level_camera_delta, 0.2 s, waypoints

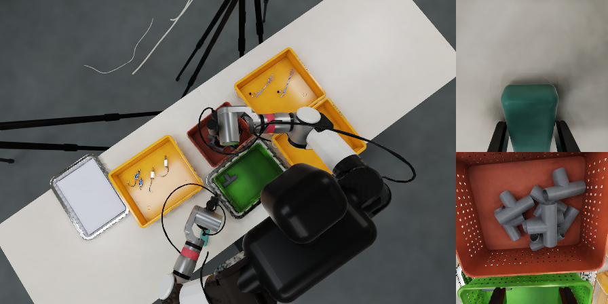R -2 1095 182, 0 100 0, 82 0 58, 42. L -93 1255 -180, 0 100 0, 98 0 -21, 42. Camera 1271, 0 99 11, 100 0 0

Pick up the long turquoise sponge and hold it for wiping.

R500500500500500500500 L500501500500500501458
